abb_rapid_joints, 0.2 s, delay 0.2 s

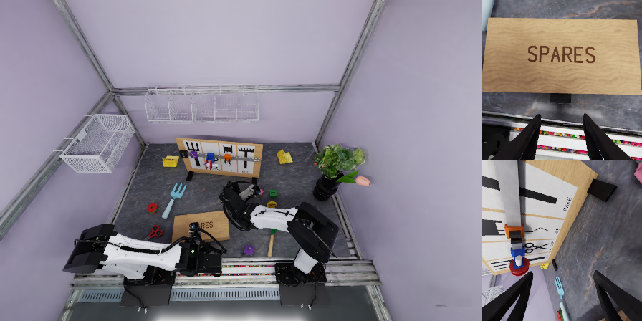R joints 54 94 47 10 37 101, 330 -27 120, 86 17 -47, -42 -29 -86, 84. L joints -89 81 44 -57 -30 -97, 87 107 62, 49 6 -87, 12 -99 0, 57. Camera -120 -66 886, 63 0 -77, -1 -100 -1
T_ROB_R: MoveAbsJ [54.2,93.6,47.2,10.3,36.5,101.5], vmax, fine, tool0;
T_ROB_R: g_MoveTo 84.3;
T_ROB_L: MoveAbsJ [-88.8,80.7,44.4,-56.7,-30.4,-97.3], vmax, fine, tool0;
T_ROB_L: g_MoveTo 57.5;

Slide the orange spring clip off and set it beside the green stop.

T_ROB_R: MoveAbsJ [55.0,109.0,55.2,40.7,54.7,97.5], vmax, fine, tool0;
T_ROB_R: g_MoveTo 84.1;
T_ROB_L: MoveAbsJ [-88.8,80.7,44.1,-56.8,-30.4,-97.1], vmax, fine, tool0;
T_ROB_L: g_MoveTo 57.8;
